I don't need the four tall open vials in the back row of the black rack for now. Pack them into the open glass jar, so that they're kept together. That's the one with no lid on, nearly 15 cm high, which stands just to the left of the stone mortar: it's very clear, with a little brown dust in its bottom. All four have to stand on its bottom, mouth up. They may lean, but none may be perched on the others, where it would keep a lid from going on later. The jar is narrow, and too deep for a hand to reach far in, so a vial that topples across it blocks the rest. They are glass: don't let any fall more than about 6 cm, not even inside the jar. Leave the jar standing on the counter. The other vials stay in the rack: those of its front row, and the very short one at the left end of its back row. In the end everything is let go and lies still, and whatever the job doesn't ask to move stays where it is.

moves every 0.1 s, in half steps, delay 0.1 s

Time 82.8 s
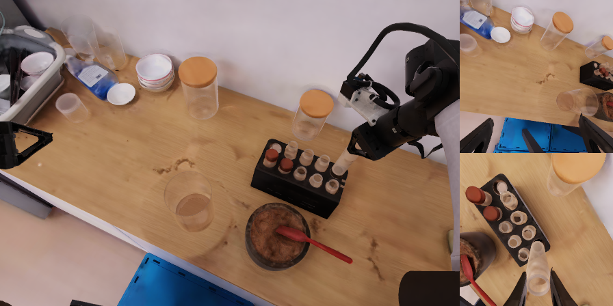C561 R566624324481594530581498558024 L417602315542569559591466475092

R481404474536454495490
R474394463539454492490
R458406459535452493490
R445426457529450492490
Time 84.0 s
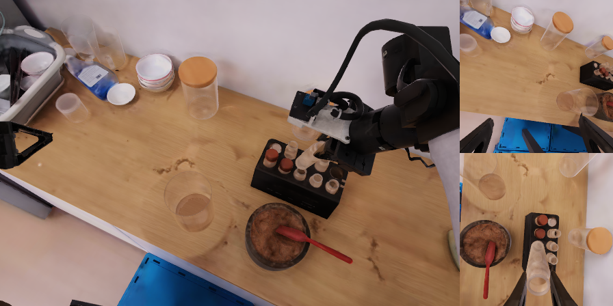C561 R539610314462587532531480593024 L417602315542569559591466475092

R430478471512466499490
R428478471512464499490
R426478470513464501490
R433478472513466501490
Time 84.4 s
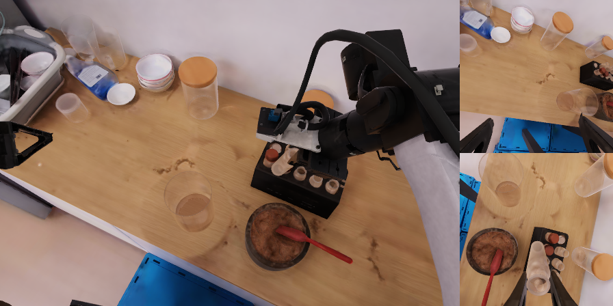C561 R527610311458587526515478596024 L417602315542569559591466475092

R431478473511466501490
R429480473511464501490
R432482477511466501490
R428484480511466501490
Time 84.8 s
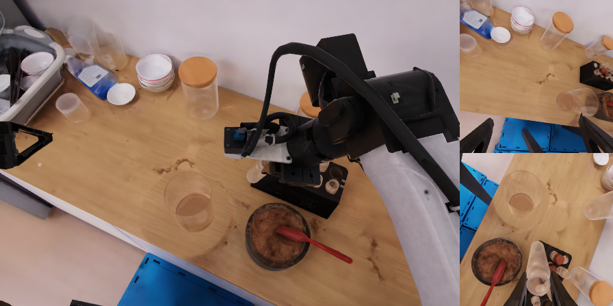C561 R513609306453586520495475597024 L417602315542569559591466475092

R425490482511464501490
R432492485511468501490
R429492483511466501490
R430488487511468503490
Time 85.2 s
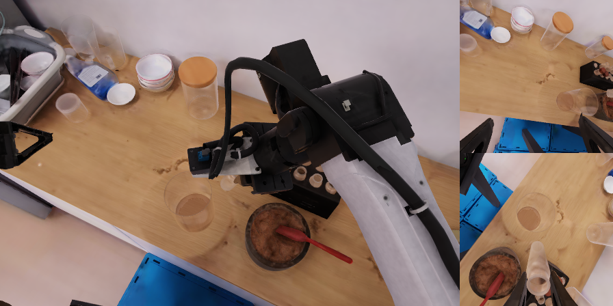C561 R501610302451586513478473594024 L417602315542569559591466475092

R433488489511468503490
R457488493509478504490
R465488493509482504490
R467486494509482504490
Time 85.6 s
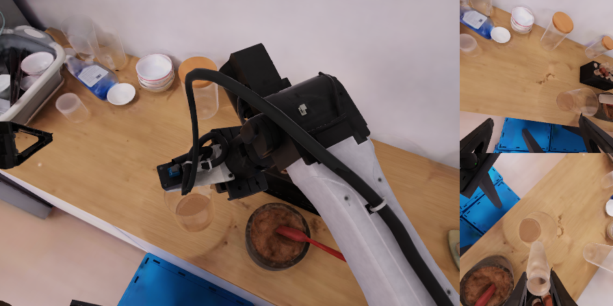C561 R493611300449586509467471590024 L417602315542569559591466475092

R464486495509482504490
R468490496509484504490
R474490496507486502490
R479488497507488502490
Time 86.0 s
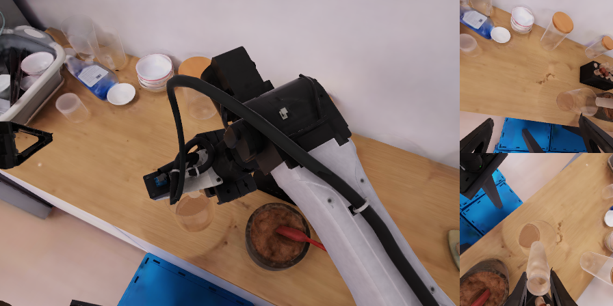C561 R488611299448585507461469587024 L417602315542569559591466475092

R479488499507490504490
R481490497505490503490
R479488497505490503490
R483488498505492503490
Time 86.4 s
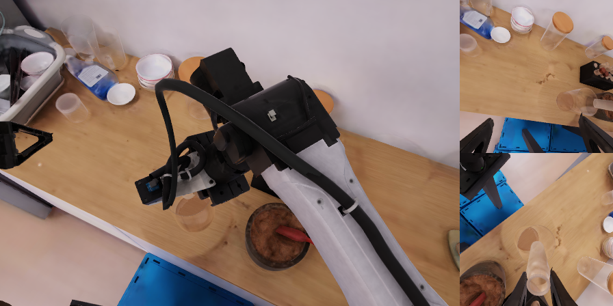C561 R485611299448585506457468584024 L417602315542569559591466475092

R489490499505494503490
R494488500505496503490
R496488501505496503490
R496488501505496503490
R496488501505496503490
R496488501505496503490
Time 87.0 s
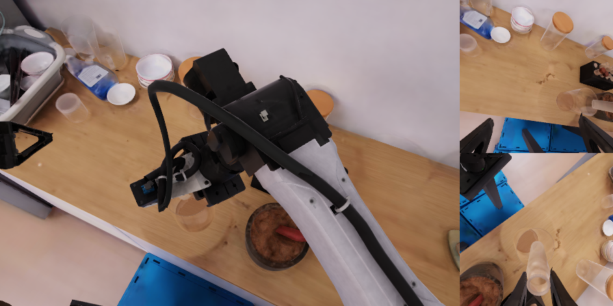C561 R484611298448585505455468583024 L417602315542569559591466475092

R496488501505496503490
R496488501
R496488501
R496488501
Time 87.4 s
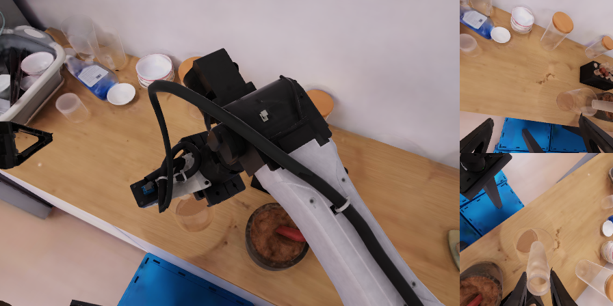C561 R484611298448585505455467583024 L417602315542569559591466475092

R496488501
R498490501
R498494501
hold
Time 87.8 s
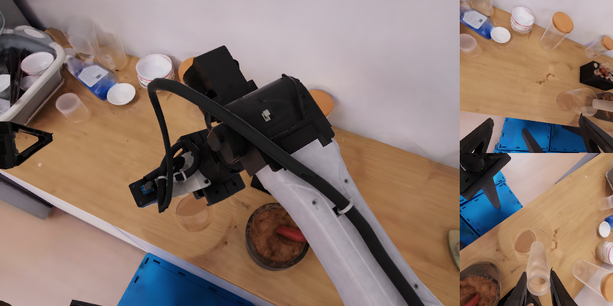C561 R483609299447584506454465582024 L417602315542569559591466475092

hold
hold
hold
hold
R496516499495502497490
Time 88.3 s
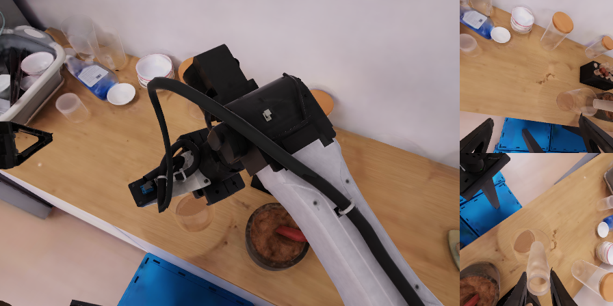C561 R483609299446584506454465582024 L417602315542569559591466475092

R489530499492502494490
R484548500487504491490
R482562503484506488490
R487564505484508486490
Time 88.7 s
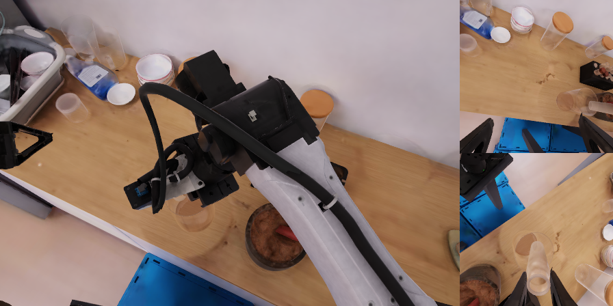C561 R480614298449586502452470583024 L417602315542569559591466475092

R490560509486508485490
R493566512486506485490
R493570514488506485490
R494576516487506483490
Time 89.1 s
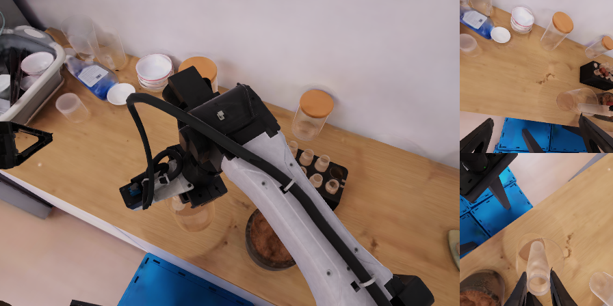C561 R478625299454589494451481585024 L417602315542569559591466475092

R494580518487506483490
R493586520487504483490
R493586520487504483490
R494574516490504484490
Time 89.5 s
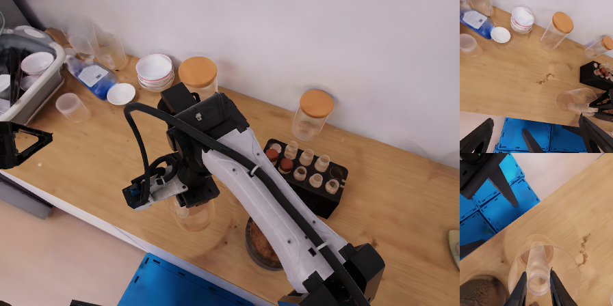C561 R476637301461591487451491586024 L417602315542569559591466475092

R495566512490504486490
R498550507496504491490
R499540504498504492490
R504526501498504494490
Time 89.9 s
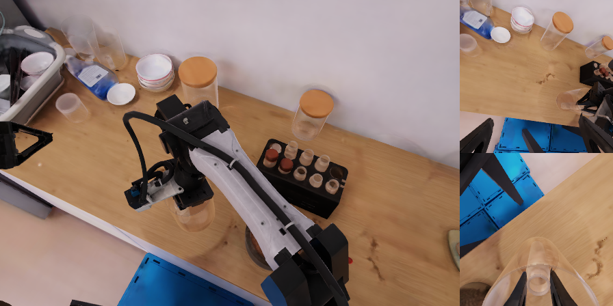C561 R474647302465592482450498587024 L417602315542569559591466475092

R508522498498504492490
R508520498498504492514
R508518500498504492508
R508518500498504494500
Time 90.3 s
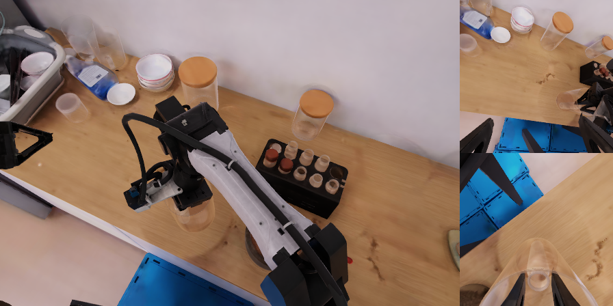C561 R474648302465592483450498587030 L417602315542569559591466475092

R509518502498504494500
R510518499498504492500
R510518499498504492500
R510518499498504492500
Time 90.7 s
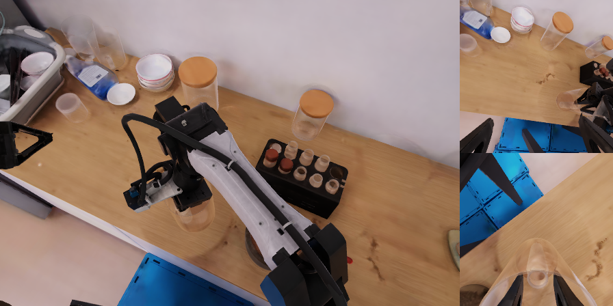C561 R474648302465592483450497587031 L417602315542569559591466475092

R507502502499504496500
R505486505501504498500
R504450507510504506500
R502420508518504512500
R512406507515520510500
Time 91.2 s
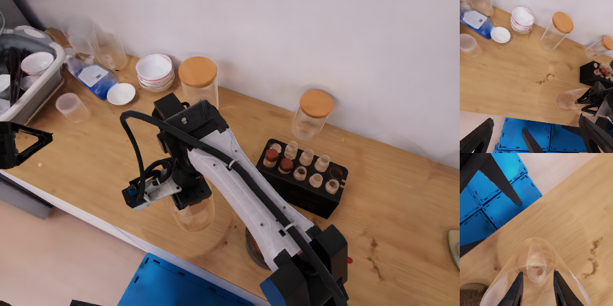C561 R473646303464592484450496587031 L417602315542569559591466475092

R519386508514534513500
R539390515508548508500
R560410517503556503500
R583442526498558499500
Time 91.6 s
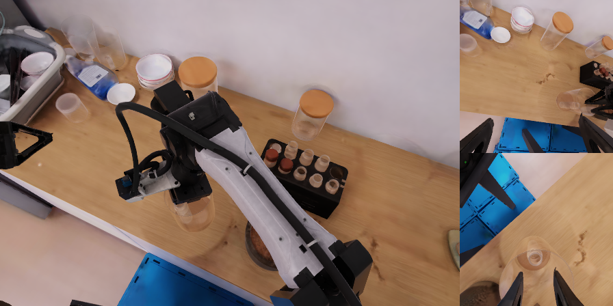C561 R475633303458591493464491593031 L417602315542569559591466475092

R602466527492558492500
R582482522494544491500
R583490517494544491517
R591492515493546489517
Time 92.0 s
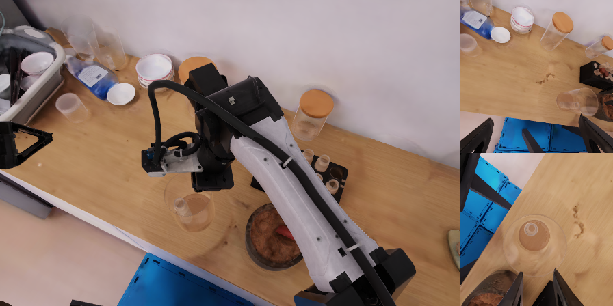C561 R488631307460592498487497599040 L417602315542569559591466475092

R575486511496538493508
R582482520500540494500
R588486518498544492500
R576486515500538494500
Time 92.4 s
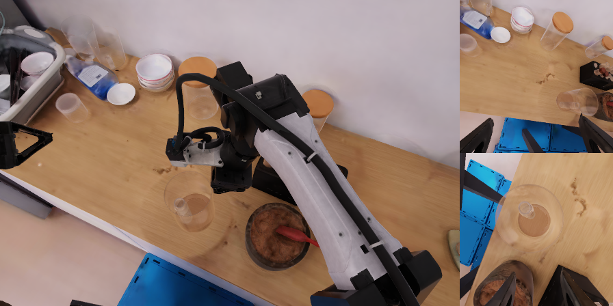C561 R499632309463593500505502600048 L417602315542569559591466475092

R583486517503542495500
R589486518505544495500
R580486512503538495500
R587486514505542495500
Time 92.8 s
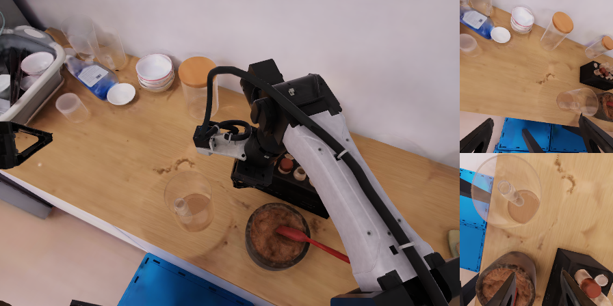C561 R510632312465594506524503597048 L417602315542569559591466475092

R589490516505544495500
R580490512503540495500
R586488513503542495500
R590490513503544495500
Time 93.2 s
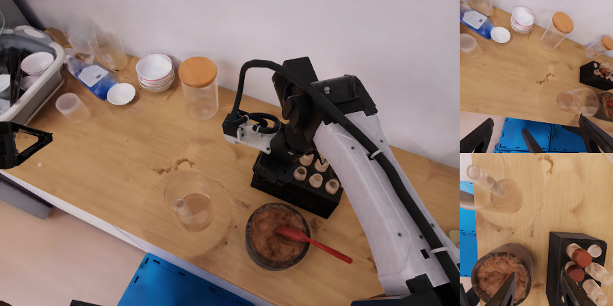C561 R521632315468594512541503591048 L417602315542569559591466475092

R581490510503540495500
R586490513505542495500
R590490512505544495500
R579490508505540495500
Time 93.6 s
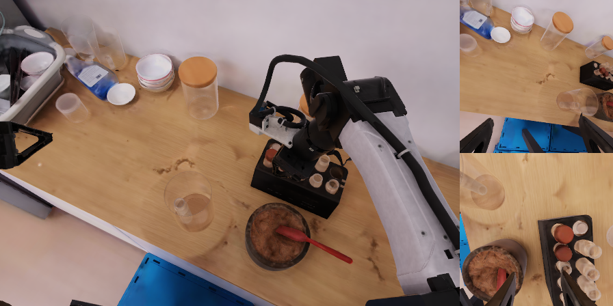C561 R532633318471594518558502582048 L417602315542569559591466475092

R585490509503540495500
R589492510503540495500
R590492512503540495500
R593502515502546493500
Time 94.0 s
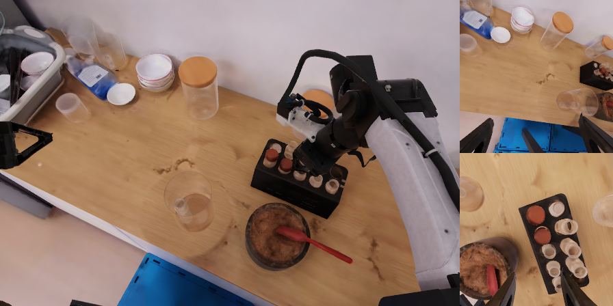C561 R544633320475594523572502570048 L417602315542569559591466475092

R589510518502550493500
R574532516500542494500
R559550511498532494500
R540544502495522495500
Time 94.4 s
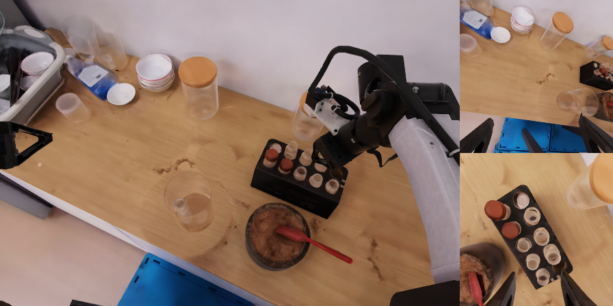C561 R554636325481594530583499555048 L417602315542569559591466475092

R529544499495514495500
R523548502495512495500
R523556500495510495500
R522554498493510496500
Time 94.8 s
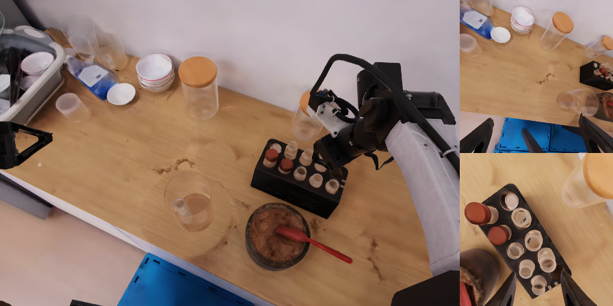C561 R555641327482593531585499553048 L417602315542569559591466475092

R522546496493508496500
R521536494495508495500
R521534494495508495500
R521534494495508495500
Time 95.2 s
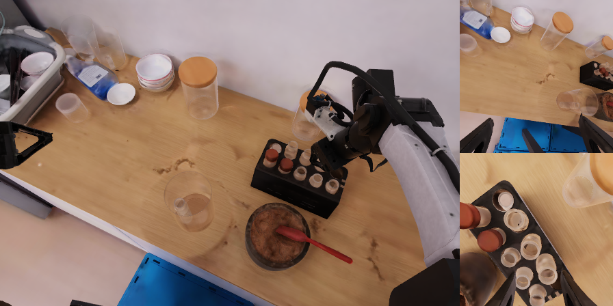C561 R555645327482594530585499553048 L417602315542569559591466475092

R522536496495508495500
R522538496495508495500
R521536494495508495500
R521530492495508495500
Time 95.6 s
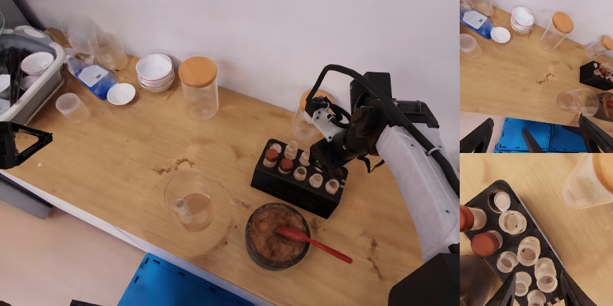C561 R555647328482593531585499553048 L417602315542569559591466475092

R520524491495508495500
R520522491495508495500
R520522491495508495500
R521520492495508495500
R521520492495508495500
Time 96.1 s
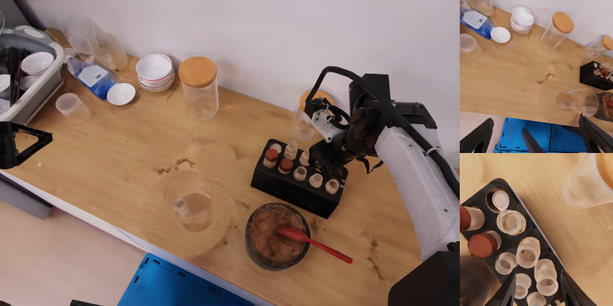C561 R555648328482594530585499553048 L417602315542569559591466475092

R519516493495506497500
R517514493495506497500
R515514494495506497500
R513512495497506497500
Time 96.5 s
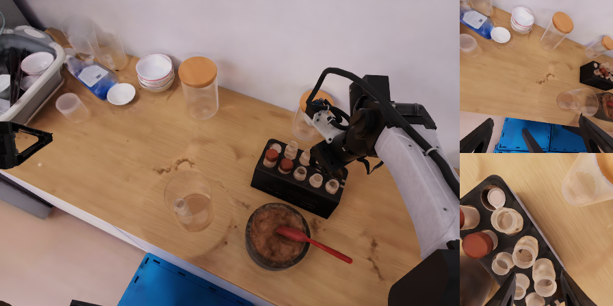C561 R556649328483594530585499552048 L417602315542569559591466475092

R513512495498506499500
R513510493498506499500
R513510495
R513508495
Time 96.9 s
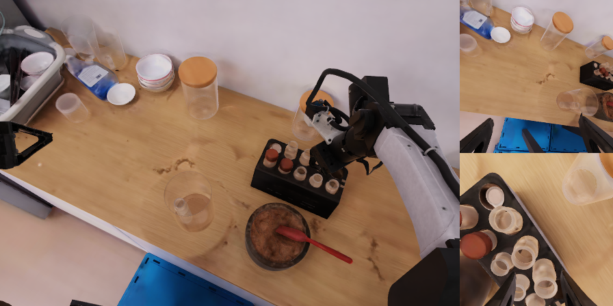C561 R556649327483594529586499552048 L417602315542569559591466475092

R513508495
R513508495
R513506495
R513506495
R513506495
R513506495
R513506495
R512502497
R508500498
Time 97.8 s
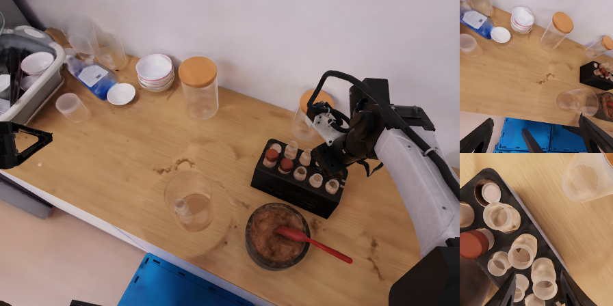C561 R557650327484594529586500550048 L417602315542569559591466475092

R504498499
hold
R502496499
R502496501
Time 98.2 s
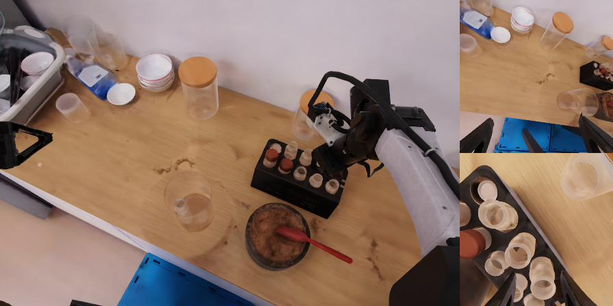C561 R557651327484595528587500550048 L417602315542569559591466475092

R502494501501500498468
R502496501499500498468
R500496500500500500485
R498494501500498500488
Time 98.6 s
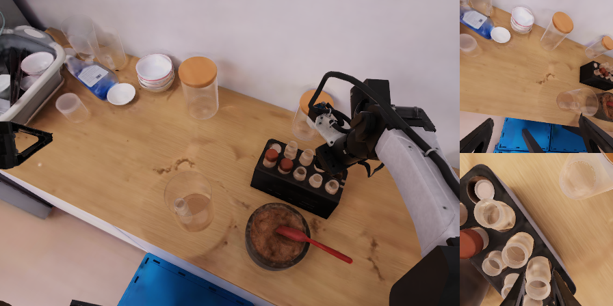C561 R557651327485595528587499550028 L417602315542569559591466475092

R498494501500498500488
R498494501500498500488
R498480507
R499466513
R498434517
R498416515
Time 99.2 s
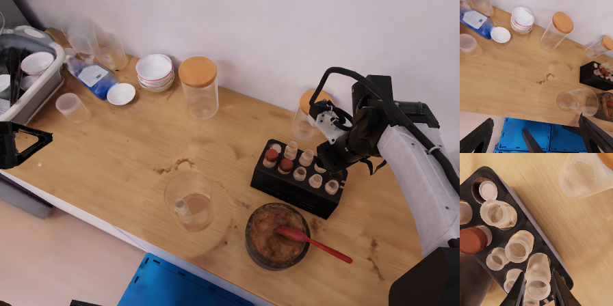C561 R558646326485595526587500549028 L417602315542569559591466475092

R498400517506504500490
R498394517507508502490
R497388511511522503490
R495384505516534504490
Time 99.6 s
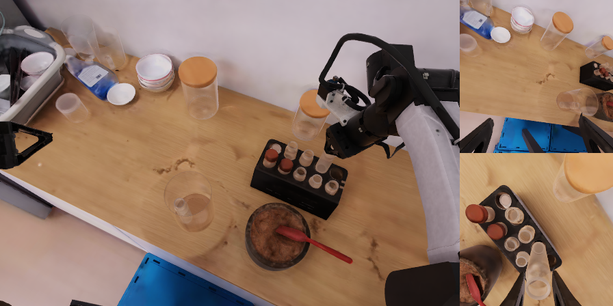C561 R558631327485595528588500547028 L417602315542569559591466475092

R484390494520544505490
R474396486522548507490
R448404474519550508490
R432404468519552509490
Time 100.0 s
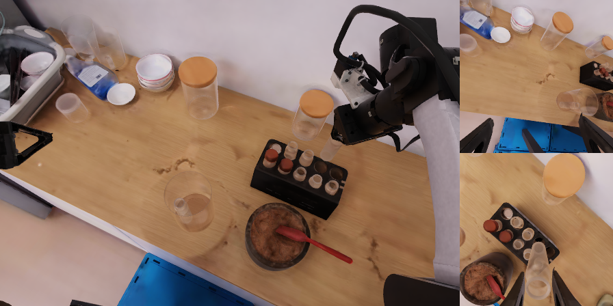C561 R555616325491592537597499525028 L417602315542569559591466475092

R421424467515550510490
R419446468511550510490
R428464469508546508490
R430478469504544509490
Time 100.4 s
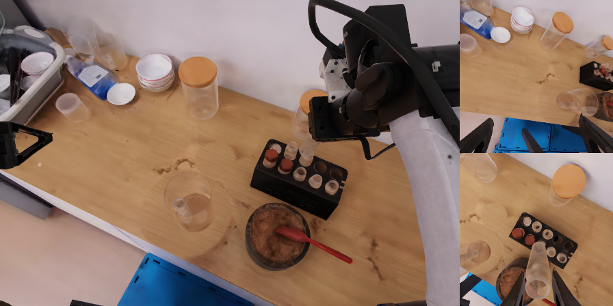C561 R540609321495590543600503505028 L417602315542569559591466475092

R431484466504544509490
R427484465506542509490
R450482474508534506490
R452480473510534506490
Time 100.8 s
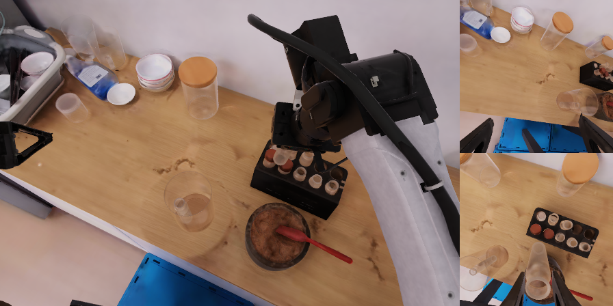C561 R527610317499591542599506488028 L417602315542569559591466475092

R445480471510536508490
R429480465511536510490
R450480474510530508490
R456484472510532508490
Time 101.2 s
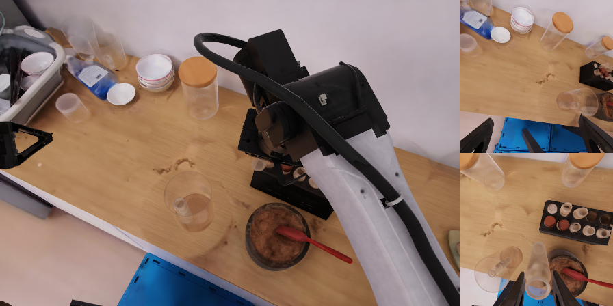C561 R517611313502590543597509477028 L417602315542569559591466475092

R449486470513536509490
R433490464511536512490
R428492463512538513490
R436492467512540515490
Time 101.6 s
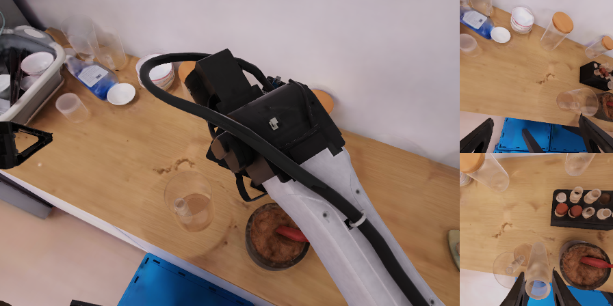C561 R504610308504589546591516462028 L417602315542569559591466475092

R441496474512538513490
R461498485511530510490
R466502490508526508490
R469500492508522506490
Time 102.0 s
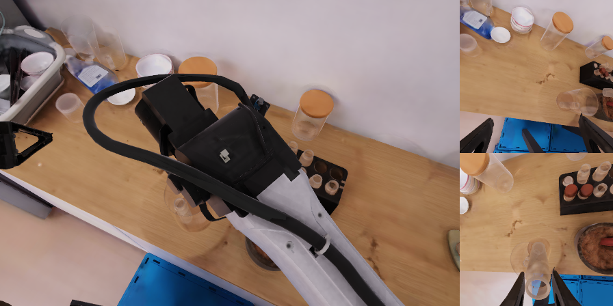C561 R497610303505587548584523451028 L417602315542569559591466475092

R466502490508520506490
R469500494508516506490
R476496496508514506490
R479494497507512504490
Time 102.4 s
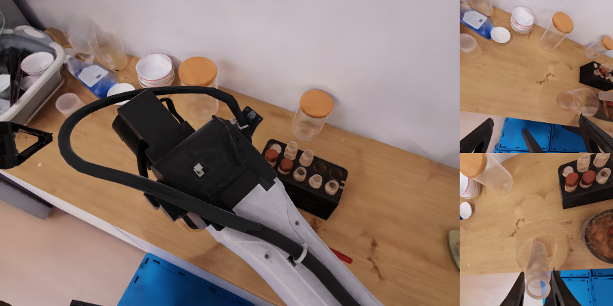C561 R492611301505587549578527444028 L417602315542569559591466475092

R477496498507510502490
R475496498507508502490
R479496497507508502490
R483492498507506502490
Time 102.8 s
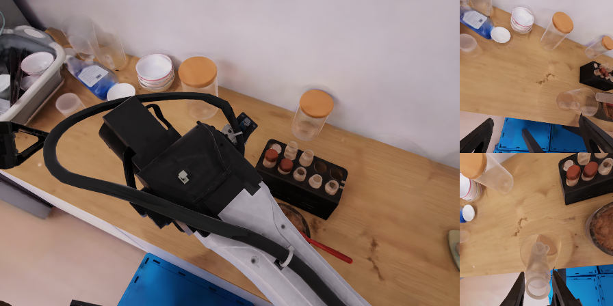C561 R489612300506587549575529441028 L417602315542569559591466475092

R489492499506504500490
R492492502506502500490
R492492502506502498490
R492492502
